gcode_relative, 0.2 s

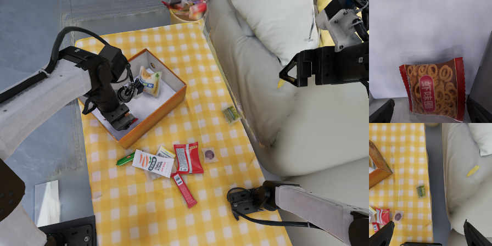R 272 -352 309, 47 2 -88, -1 -100 -3, 92. L 336 109 59, -5 0 -100, -83 -56 5, 91. Camera 90 -17 612, 32 -15 -93, -19 -98 9

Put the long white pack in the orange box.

T2 G91 G1 X-8.1 Y-4.9 Z45.7 A-0.4 B-0.3 C-5.1 S91.8
